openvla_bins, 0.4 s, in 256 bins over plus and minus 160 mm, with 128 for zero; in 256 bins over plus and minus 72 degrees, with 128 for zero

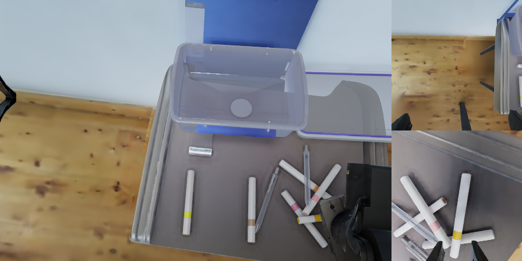R 246 155 617, 17 8 98, 26 96 -12, 29. L -274 -43 432, 6 -11 99, 100 8 -5, 93. Camera 704, 0 -36 -93

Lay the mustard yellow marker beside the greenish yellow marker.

129 128 129 128 128 130 81 128 128 128 128 128 128 255
